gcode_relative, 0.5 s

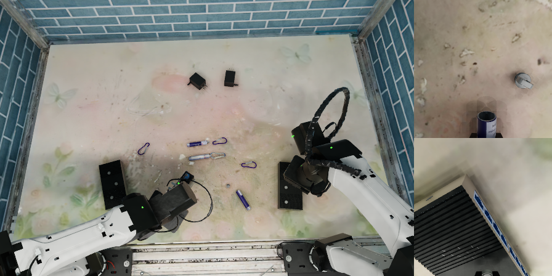R 195 -259 50, -2 0 -100, -58 -81 1, 7. L 141 90 24, 20 -15 -97, -58 -81 0, 12. Camera 52 -13 828, 35 0 -94, -3 -100 -2

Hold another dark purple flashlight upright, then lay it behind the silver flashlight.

T1 G91 G1 X15.0 Y43.1 Z105.7 A5.2 B0.3 C0.0 S0.0
T2 G91 G1 X35.1 Y-35.1 Z45.7 A-12.6 B-22.5 C-0.3 S0.0
